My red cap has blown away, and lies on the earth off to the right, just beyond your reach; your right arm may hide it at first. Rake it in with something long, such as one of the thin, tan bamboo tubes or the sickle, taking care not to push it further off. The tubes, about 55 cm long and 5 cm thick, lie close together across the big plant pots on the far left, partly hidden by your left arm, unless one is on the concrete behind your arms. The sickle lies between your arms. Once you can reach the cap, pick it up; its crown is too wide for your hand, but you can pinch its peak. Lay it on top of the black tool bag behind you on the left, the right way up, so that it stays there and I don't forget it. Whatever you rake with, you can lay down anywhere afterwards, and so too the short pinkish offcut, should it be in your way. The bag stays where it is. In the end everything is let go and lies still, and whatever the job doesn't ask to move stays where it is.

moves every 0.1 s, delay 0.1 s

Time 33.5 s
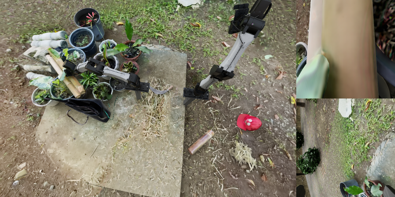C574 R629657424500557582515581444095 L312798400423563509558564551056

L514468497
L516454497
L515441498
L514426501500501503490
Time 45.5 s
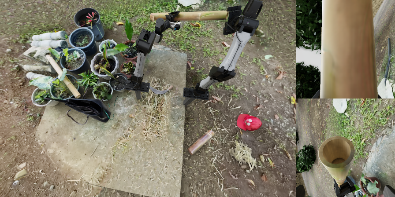C574 R624666430497561579516578440095 L567700477582474551538591485056

R499509536508506497500
R502508537508506498500
R503510539507505498500
R504513541505504499500
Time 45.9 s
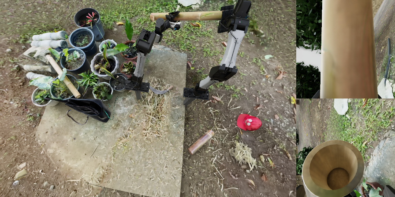C574 R622672440500559581517579442095 L567700477582474552538591485056

R505517542504503500500
R504511530503503500460
R503504517503502500460
R501497507503502500460
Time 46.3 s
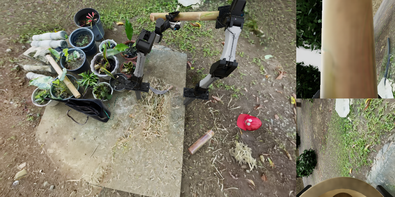C574 R623678450502558581516580442066 L567701477582475552538591485056

R500498504502502500460 L499498499
R500499504502502500460 L500498499
R500499504502502500460 L500498499
R500500504502501500460 L500498498
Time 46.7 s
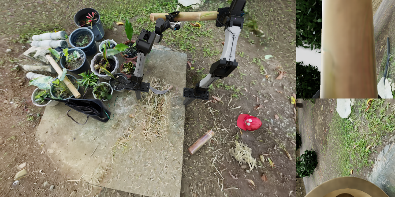C574 R623677451502557582516581443054 L567701477582475552538591485056

R501500503 L500498499
R501499502 L500498498
R502499501 L501498498
R502499500 L501498497500501499535
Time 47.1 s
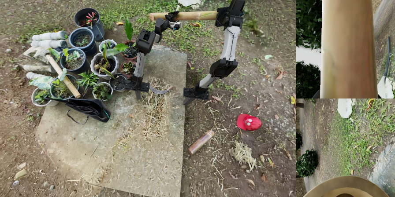C574 R623677452502557582516581444053 L567701478581475553538591485056

R502499500 L500498497500501499535
R502498500 L498500496500500499530
R500493501 L497507496
R500493501 L489510491
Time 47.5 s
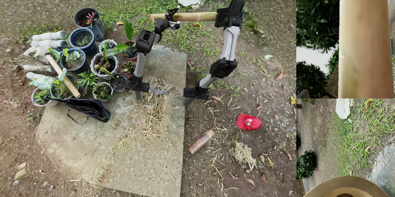C574 R623679452503558581516580442053 L566699477581472552541590486090

R500492501 L482513487
R500492501 L475516483499500503500
R500492501 L474516484498500504500
R500491502503500500490 L473517487498499505500
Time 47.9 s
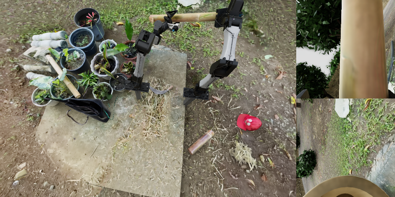C574 R622680451502559581516580442053 L563699473581469550542590486090

R502491502503501500490 L477518490497499505500
R503491501503501500490 L482518495497498505500
R501493501 L486523497495498506500
R496493501503498502490 L490532499492499507500
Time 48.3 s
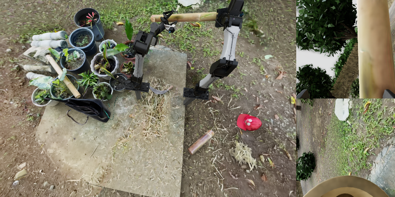C574 R624679451505559581517579442053 L557696469580465549545589491090

R492492501503497503490 L491539499490499508500
R492492501503497503490 L490540500489499508500
R493493501503497503490 L490539500489499508500
R494495501502498503490 L490537500489499508500
